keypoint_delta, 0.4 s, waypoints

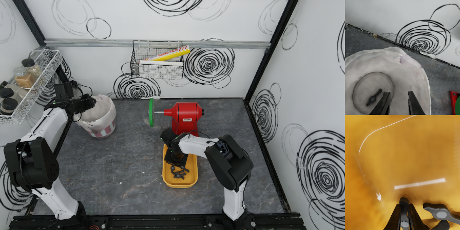R 16 860 407, -12 99 10, 95 14 -27, 12. L -400 658 639, 13 61 78, 90 -40 16, 25. Camera 883, 1 76 64, 100 -1 0

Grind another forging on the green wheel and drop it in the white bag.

R496476502532504510503499505 L500500500504499500496502499
